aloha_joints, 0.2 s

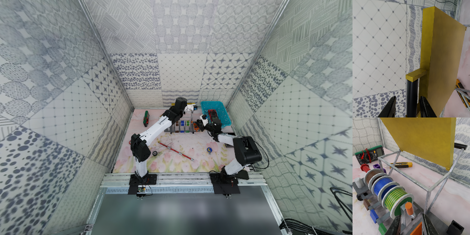R joints 9 94 42 37 -36 -10, 421 -139 166, 68 70 -23, 72 -70 0, 25. L joints -42 108 109 -21 -28 77, 473 0 352, 92 -20 -33, -34 -1 -94, 31. Camera -113 57 887, 63 -1 -77, -1 -100 0
[-0.733, 1.878, 1.898, -0.366, -0.494, 1.337, 0.34, 0.163, 1.638, 0.730, 0.638, -0.627, -0.175, 0.27]

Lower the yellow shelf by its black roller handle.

[-0.735, 1.924, 1.945, -0.380, -0.499, 1.343, 0.26, 0.162, 1.631, 0.731, 0.632, -0.632, -0.180, 0.28]
